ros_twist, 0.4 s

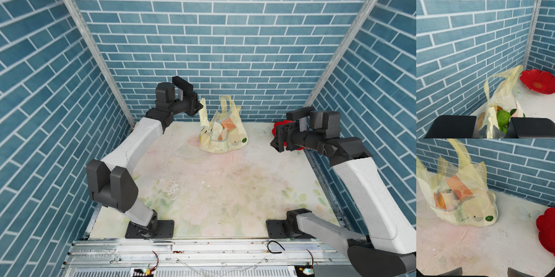R 267 -235 288, 75 31 -59, 37 -93 0, 62. L 438 92 335, 68 -71 -18, -73 -69 -1, 7. Camera -125 66 787, 64 -1 -77, 0 -100 1

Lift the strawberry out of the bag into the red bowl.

right_twist: {linear: {x: -0.005, y: 0.031, z: 0.002}, angular: {x: -0.03, y: 0.06, z: 0.03}}
right_gripper: {position: 0.055}
left_twist: {linear: {x: -0.131, y: 0.017, z: 0.000}, angular: {x: 0.02, y: 0.01, z: 0.13}}
left_gripper: {position: 0.000}
